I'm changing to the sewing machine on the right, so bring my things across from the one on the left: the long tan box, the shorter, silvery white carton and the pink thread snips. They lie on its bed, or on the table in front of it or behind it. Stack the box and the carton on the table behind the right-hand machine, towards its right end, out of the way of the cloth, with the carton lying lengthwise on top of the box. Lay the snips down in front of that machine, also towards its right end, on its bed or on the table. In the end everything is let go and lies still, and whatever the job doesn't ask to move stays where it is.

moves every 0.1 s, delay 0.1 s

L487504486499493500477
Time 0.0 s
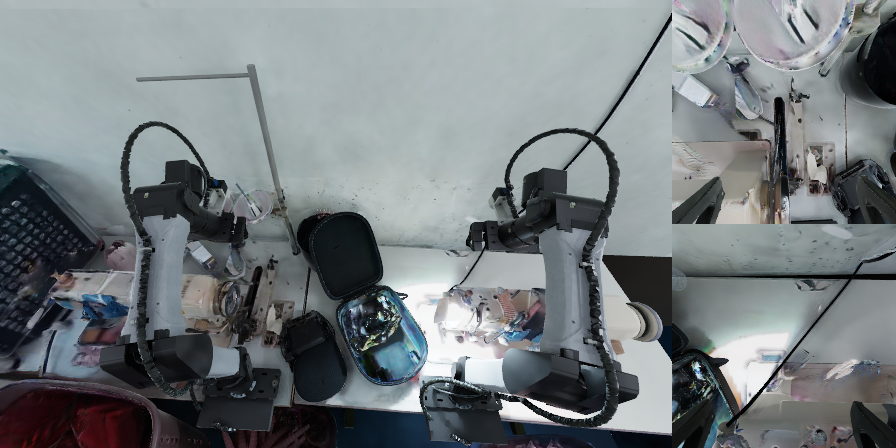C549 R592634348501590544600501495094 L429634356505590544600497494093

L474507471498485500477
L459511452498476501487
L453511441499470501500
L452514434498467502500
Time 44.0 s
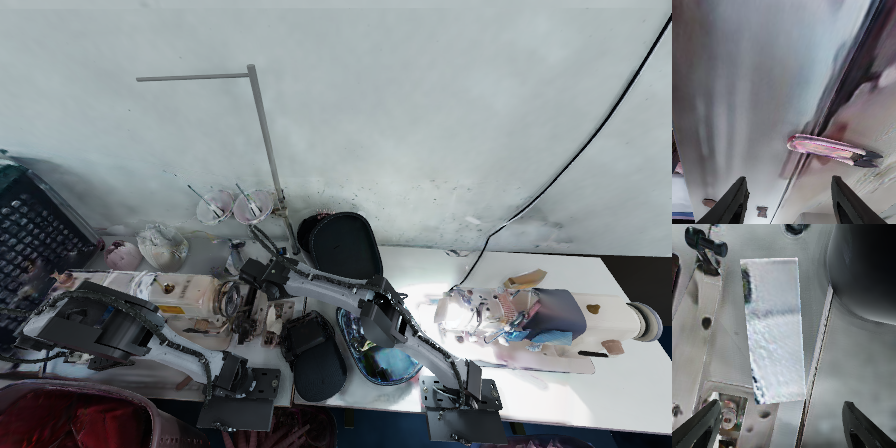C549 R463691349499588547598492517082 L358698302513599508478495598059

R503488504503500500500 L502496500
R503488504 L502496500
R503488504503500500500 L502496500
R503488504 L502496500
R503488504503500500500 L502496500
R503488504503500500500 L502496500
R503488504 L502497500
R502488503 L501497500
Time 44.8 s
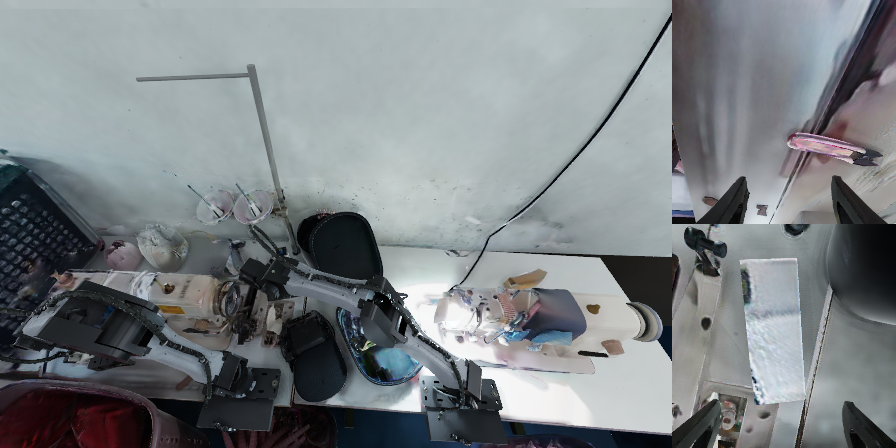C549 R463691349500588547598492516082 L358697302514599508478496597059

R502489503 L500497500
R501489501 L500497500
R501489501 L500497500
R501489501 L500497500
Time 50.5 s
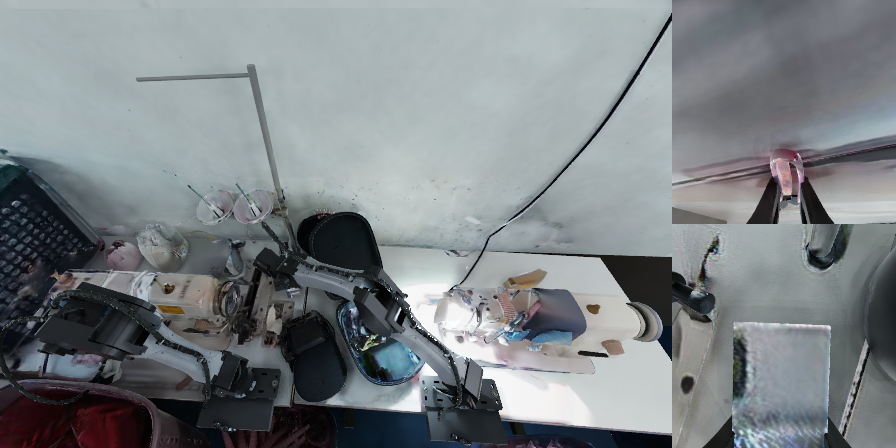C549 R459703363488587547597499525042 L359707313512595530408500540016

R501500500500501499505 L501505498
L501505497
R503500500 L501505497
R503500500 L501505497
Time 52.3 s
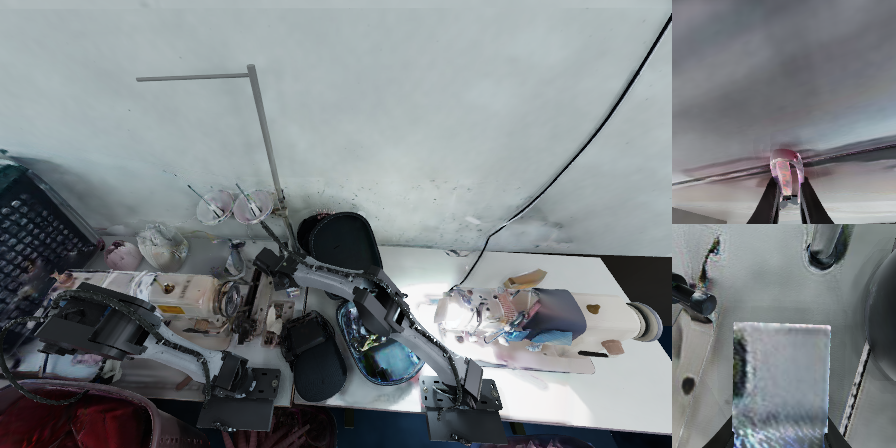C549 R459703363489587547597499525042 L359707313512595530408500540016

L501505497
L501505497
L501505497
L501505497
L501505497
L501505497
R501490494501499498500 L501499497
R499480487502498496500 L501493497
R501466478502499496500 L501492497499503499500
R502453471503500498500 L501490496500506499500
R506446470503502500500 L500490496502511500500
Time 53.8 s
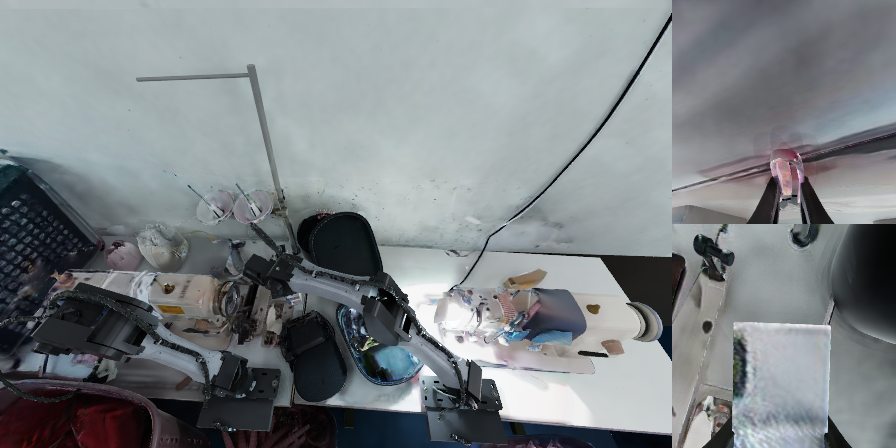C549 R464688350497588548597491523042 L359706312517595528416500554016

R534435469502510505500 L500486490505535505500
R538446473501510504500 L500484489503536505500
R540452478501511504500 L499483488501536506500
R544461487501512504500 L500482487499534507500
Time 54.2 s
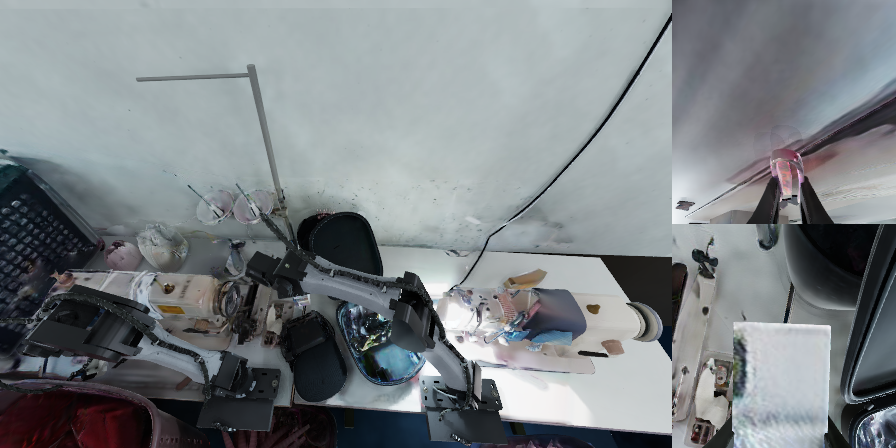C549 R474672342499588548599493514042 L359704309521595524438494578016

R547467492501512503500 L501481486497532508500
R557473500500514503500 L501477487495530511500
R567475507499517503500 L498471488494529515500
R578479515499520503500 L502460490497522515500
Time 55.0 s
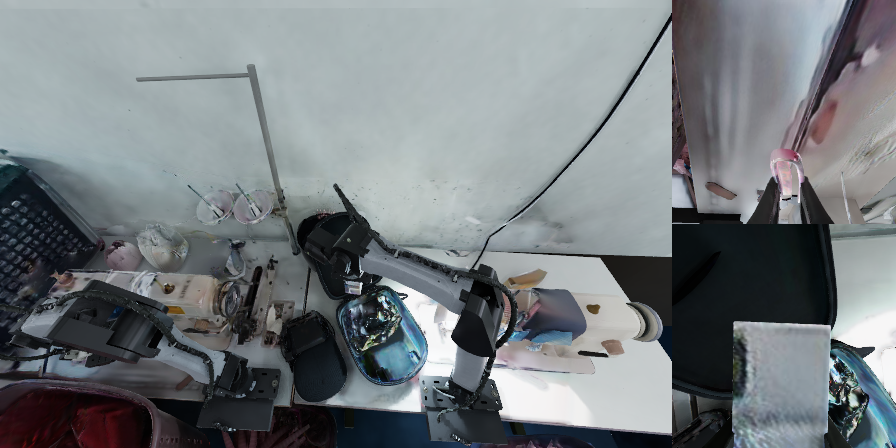C549 R516663347518589542597490478042 L361689302508599510480492598016

R573497515499518505500 L535420500509511514500
R572498515500517505500 L540418507509512514500
R571499515501516505500 L541416512510512515500
R570500515502515505500 L541421517510512515500
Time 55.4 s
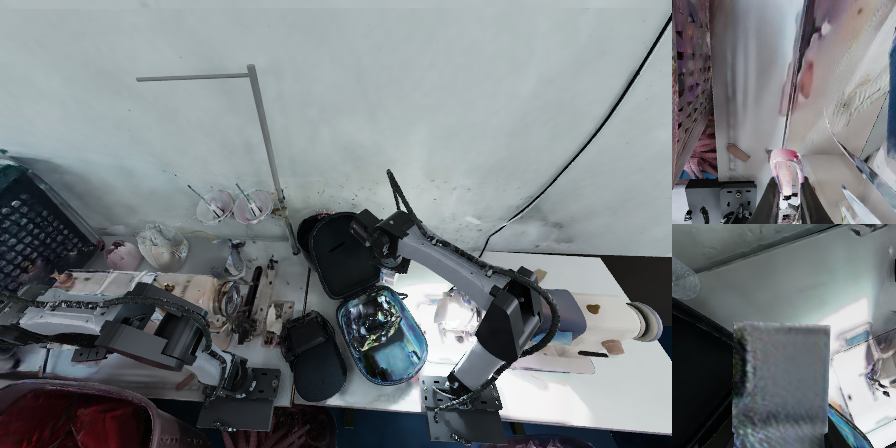C549 R544664354529590533588488454042 L370667301494599515490485598016

R570501515502514505500 L543428521510511514500
R569502515503513504500 L542442524510510512500
R569503516504513504500 L539453525510509510500
R569504514505512504500 L538463529510507507500
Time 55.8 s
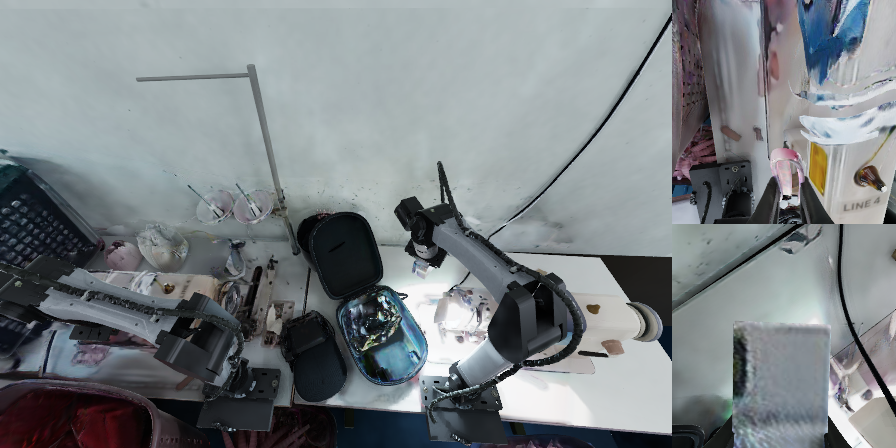C549 R571667359536590524575487435042 L382646307482596522505478597016

R570505514506512503500 L538469532510506506500
R569507511506511502500 L541475536509506503500
R569510510507510502500 L545480537509505502500
R569515508506510501500 L551489540507505498500
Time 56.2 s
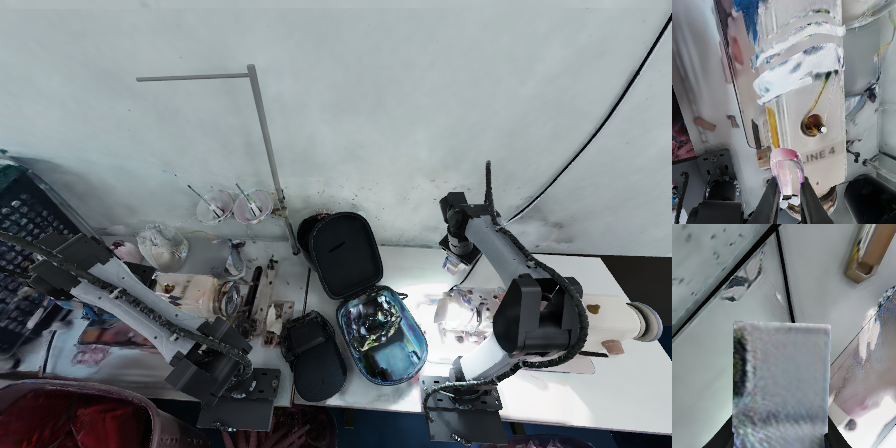C549 R597670361540590517559489420042 L395640319483594530519473594016

R570519507506510501500 L555496541506505496500
R565519508506509500500 L557507542503504494500
R560517508507507500500 L557515543502503492500
R548513509508505499500 L554520543502501493500
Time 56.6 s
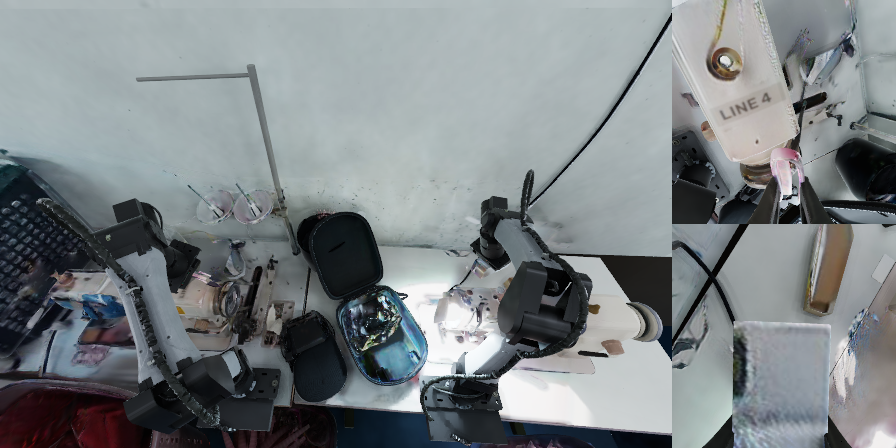C549 R621677360542590509544489411042 L415642333494595532533472590016

R541509510508503499500 L552524545502501493500
R524503512508500499500 L547528541503500494500
R511499513507497499500 L544529538503500494500
R503494513507496499500 L542537534503501495500
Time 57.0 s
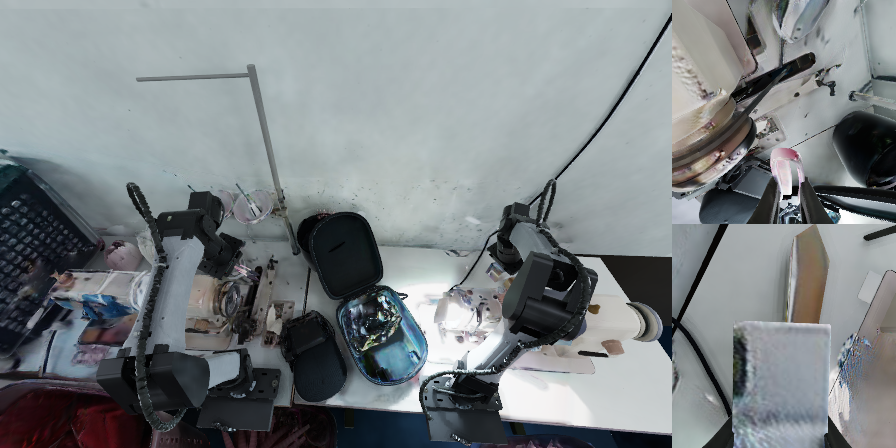C549 R634682359544590507536490407042 L434654344504597525540476588016

R501494511506496500500 L544544533503503494500
R500494510506497500500 L542552530502504494500
R499494510505497500500 L540555529503504493500
R499494510505497500500 L535554528505504492500
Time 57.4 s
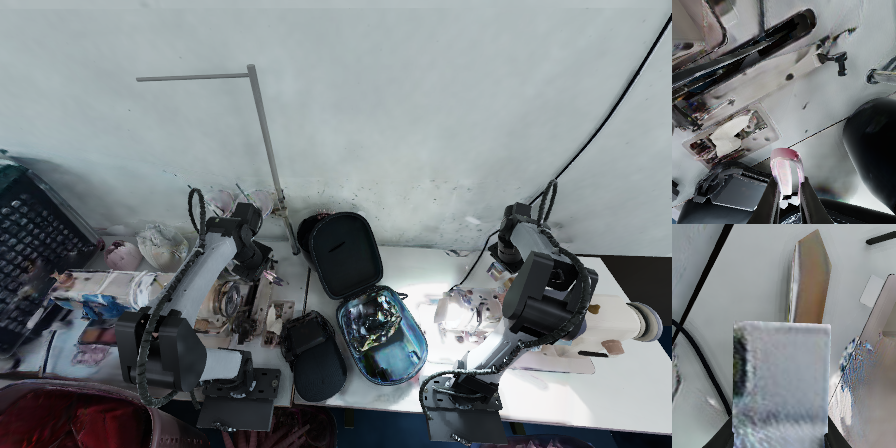C549 R634682360544590508537491407042 L447673349508598516546482587016

R499494510505497500500 L532553527506504490500
R500494509505497500500 L526544526507504490500
R500494509505497500500 L523535526508504491500
R500494509505497500500 L519524525509504492500
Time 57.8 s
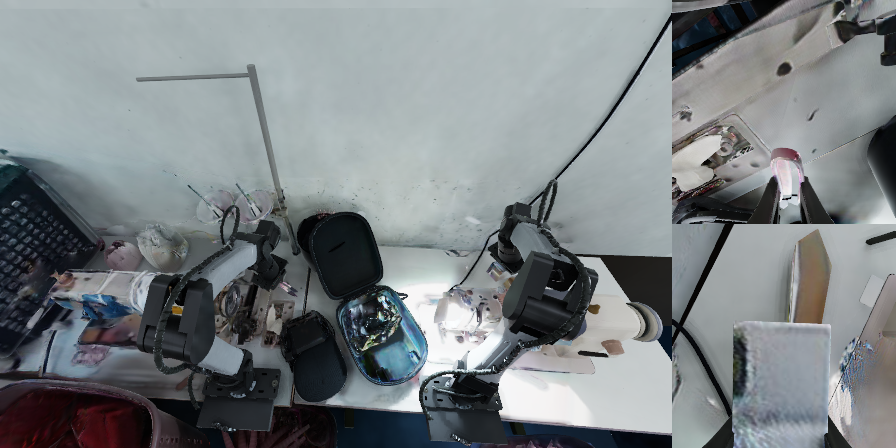C549 R634682360544590508537491407042 L453694352513599511549484586016

R499494510505497500500 L516518523508503492500
R499494510505497500500 L513513520507503493500
R500494509505497499500 L511510517506503494500
R500494508505498499500 L509506514506503495500
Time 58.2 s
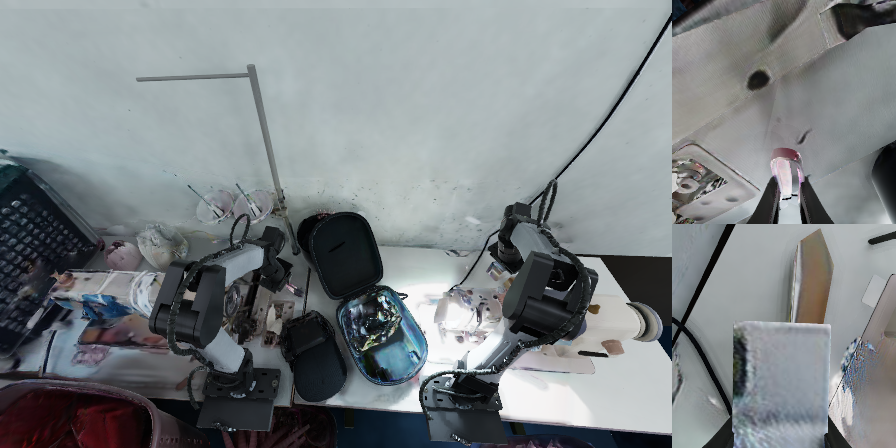C549 R634682360543590509537491408042 L456702356517598513549480585016

R500494508505498499500 L508504512505503496500
R500494506504498500500 L506502510505503497500
R500495506504498500500 L504501508504502497500
R500494506504498500500 L502499506503502498500
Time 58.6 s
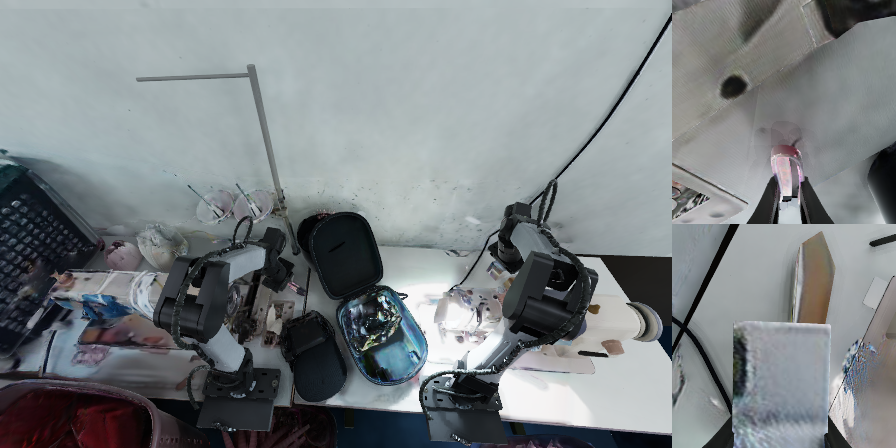C549 R634682361544590510537492408042 L458704358521597515549476584016

R500494506504498500500 L502499505503502499500
R500494506504498499500 L501499505502502499500
R499494506504498499500 L501498504
R499494506504498499500 L501498504
R500494506504498499500 L501498504
R501494506504498499500 L501498504
R501494506504498499500 L501498504
R500494505504498499500 L501498504
R500494506504498499500 L501498504
R500495505504498499500 L501498504
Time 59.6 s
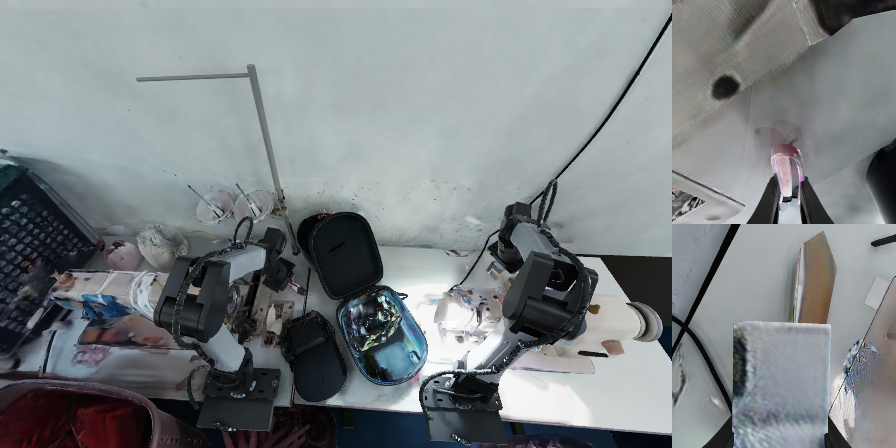C549 R634682361543590510538492408042 L458705358521596516550475583016

R500495505504498500500 L500498504
R500494505504498500500 L500498503
R500495505504498500500 L500498503
R499495505504498499500 L500498503
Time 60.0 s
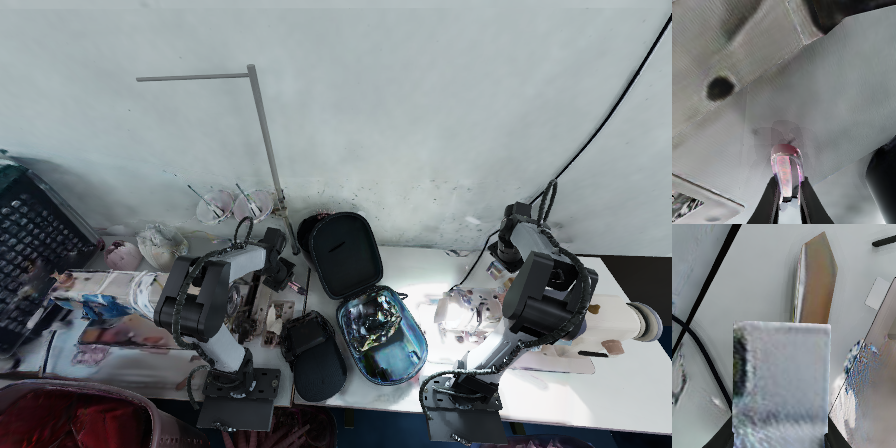C549 R634682361543590510538492408042 L459705359522596516551475582016

R499494505504498499500 L500498503
R499495505504498499500 L500498503
R500495504503499499500 L500498503
R500495504503499499500 L500498503
R500495504503499499500 L500498503
R500495504503499499500 L500498502
R500495504503499499500 L500499502
R500495504503499500500 L500499502
R500495504503499500500 L500499501
R500495504503499499500
R519501502504501499500 L500497501501500500514
R537507500505504499500 L501497501501500500510
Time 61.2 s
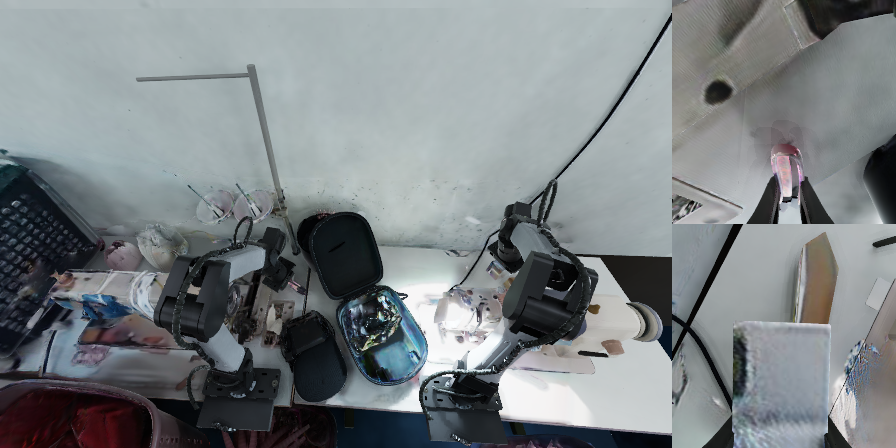C549 R635682362543589511538493408042 L458704359522596517551474582020

R552513500506506498500 L501495501501500500515
R559517500506507498500 L500494501501500500509
R551513506507504497500 L498477493502502502520
R543507511508502496500 L497461486503505503515
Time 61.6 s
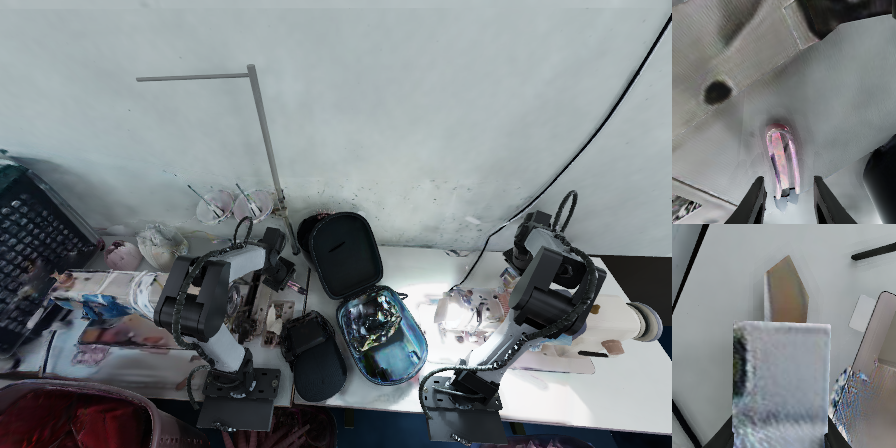C549 R649689358544590507529493405042 L458704359522596517551474582039

R532504512508501496500 L490436481508512507507
R526504513507500496500 L484421477511518511500
R517505511506500497500 L475417475512524516500
R512506511506500498500 L469420473511528520500
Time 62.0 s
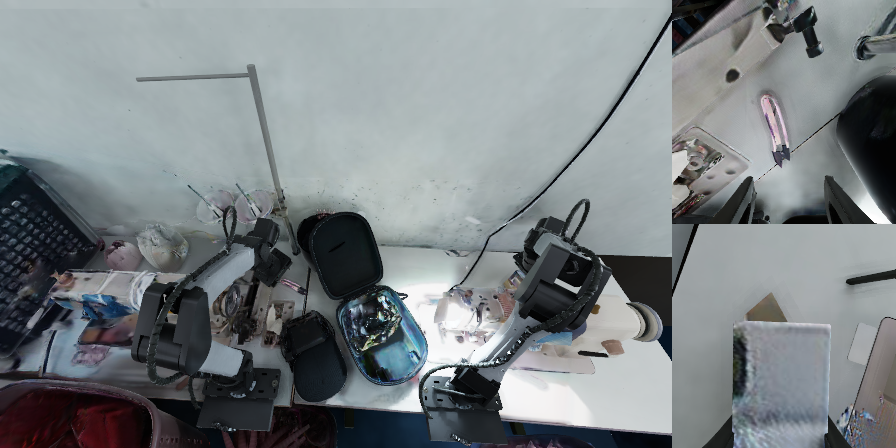C549 R658693358546588508525495403042 L455680357518594529563466570049

R508503510505499498500 L463431474509530522500
R505502508504499499500 L458438476508530523500
R504502506504499500500 L457450476506529522500
R503501505503499500500 L459458475505529521500
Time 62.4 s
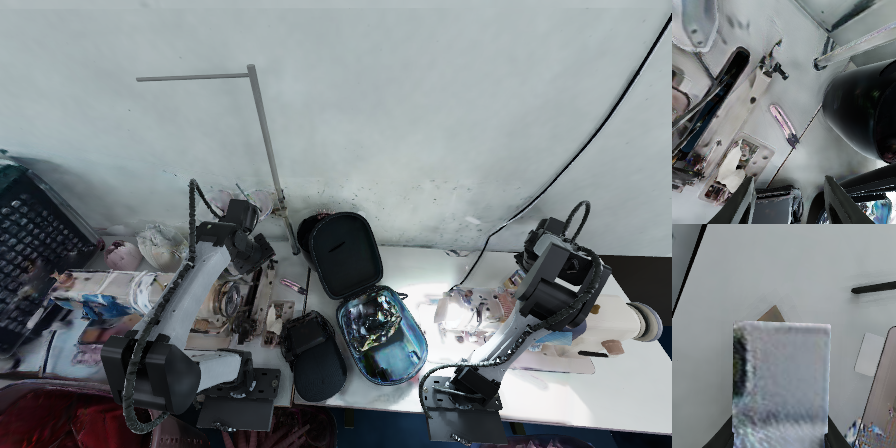C549 R660694360547588509525497403042 L443658353508592539584473547049

R503501505503499500500 L455465469505529521500
R502501505 L452467465505530521500
R502501505 L455471464506529520500
R502501505 L463473467506529519500
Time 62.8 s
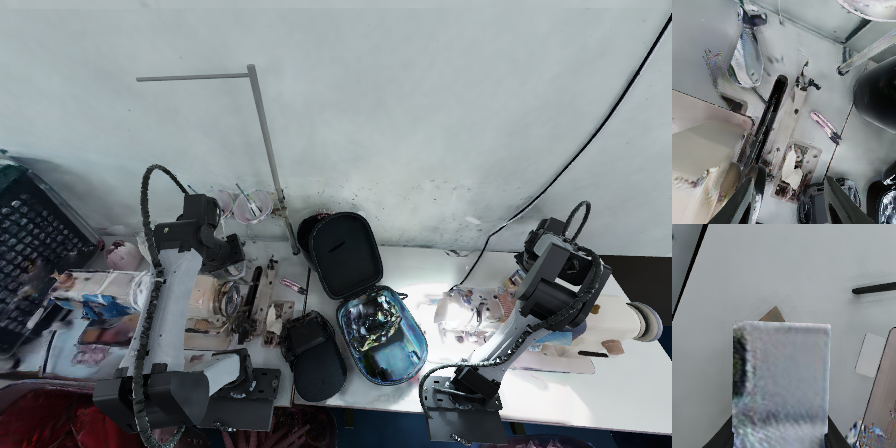C549 R660694360547588510525497403042 L428649346498591542594488531049

R502501504 L483484478503524513500
R502501505 L499491488502519507500
R502501504 L508496496501513503500
R501502503 L508496498502508500500
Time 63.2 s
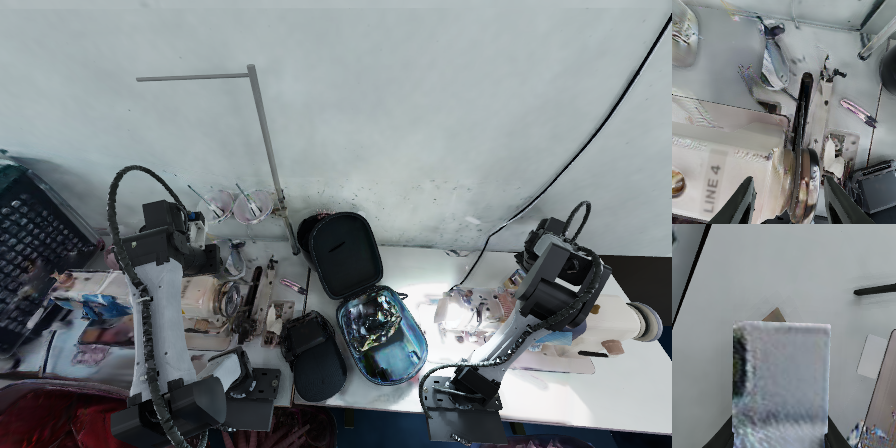C549 R660694360547587510525498403042 L419644339494590544599501512049

R501502503 L507496498502505499500
R501502502 L507495499502504499500
R501502502 L506495499502503499500
R501502502 L506495499502502499500
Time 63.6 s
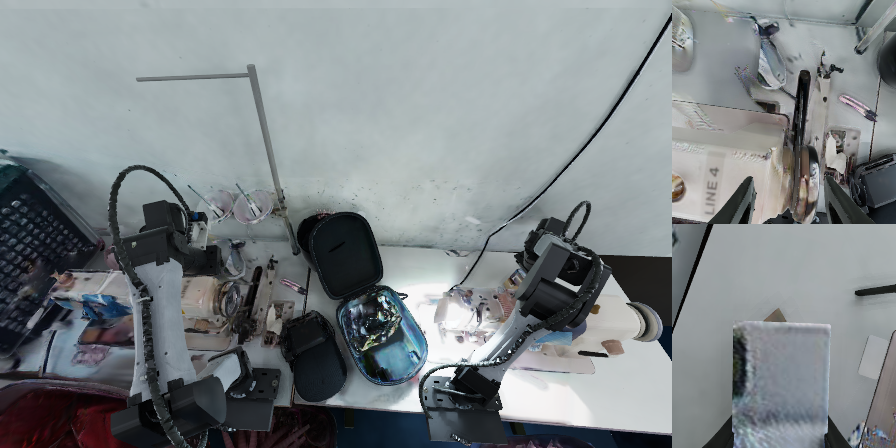C549 R660694360547587511525498403042 L420644339494590544600501510049

R501502502 L506495500503502499500
R501502502 L506495500503502499500
R501502502 L505495500503502499500
R501502502 L505495500503502499500
R501501502 L506495500503502499500
R501501502 L506495500503502499500
R501501501 L506495500503502499500
R501501501 L505495500503501499500
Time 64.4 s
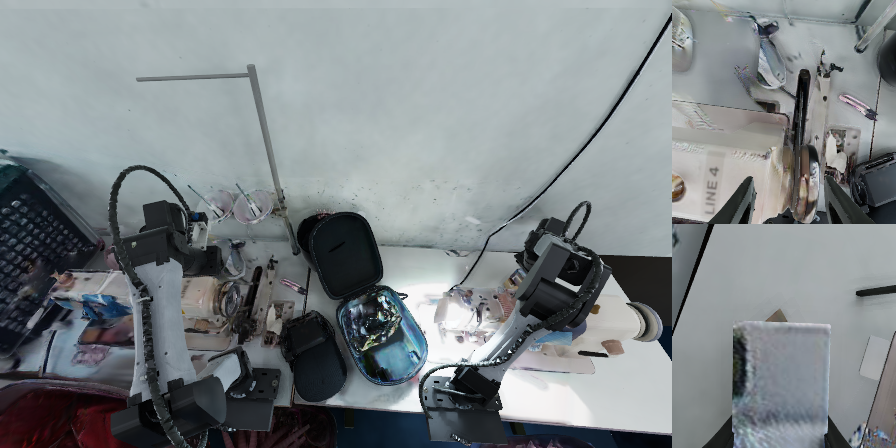C549 R660694361547587512525499403042 L420644339495590544600502509049

R501501501 L505495500503501499500
L505495500503501499500
L505495500503502499500
L505495500503501499500
L505495500503501499500
L505495500503501499500
L504495500
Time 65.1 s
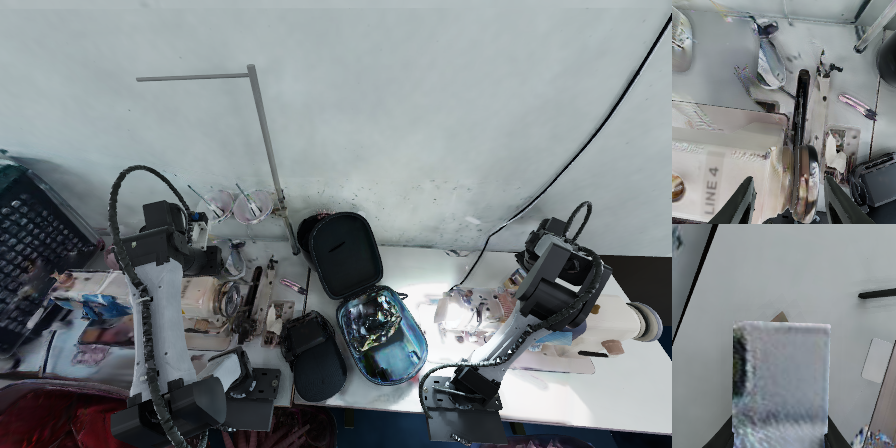C549 R661694361547587512526500403042 L420644339495590544600501509049

R499502499 L504495500
R499501499 L504496500
L503497500
L503497500
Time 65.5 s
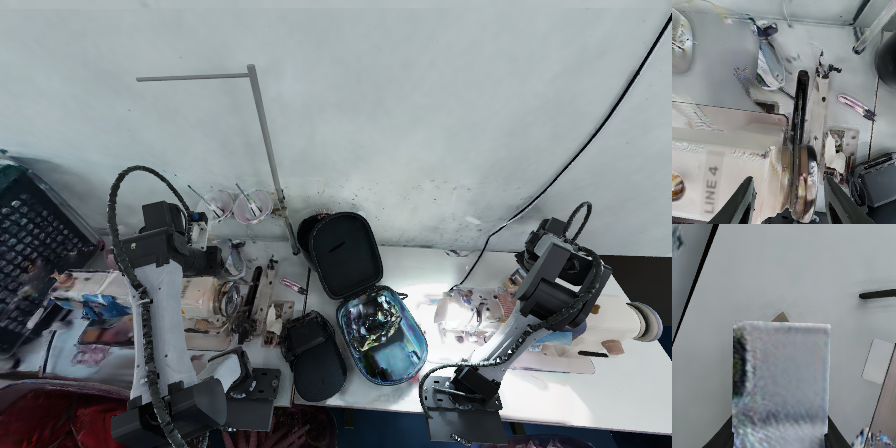C549 R661694361547587513526500403042 L420644339495589545600501509049

L503497501
R499501499499500500540 L503497501
R499501499499500500540 L503497500
R499501499499500500525 L503497501
L503497501
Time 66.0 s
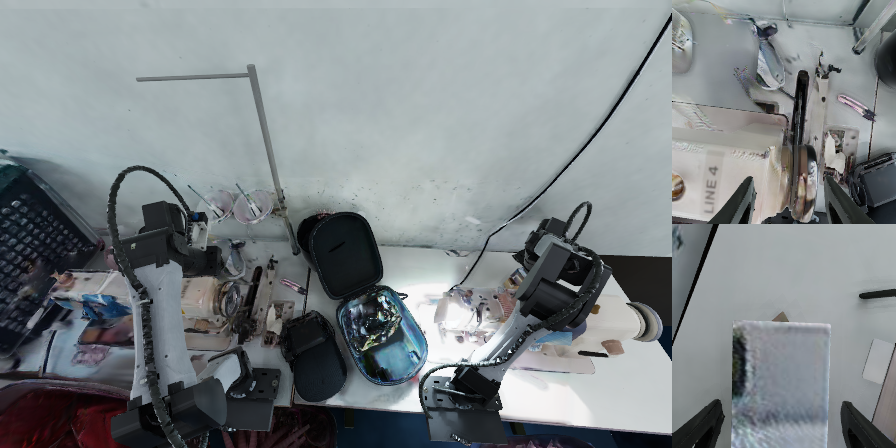C549 R661694361547587512526500403081 L420644339495589545600501509049

L503497501
L503497500
L503497501
L502497501
R498489499 L502498501
R496477498 L502497500
R493464498500499500500 L502498500
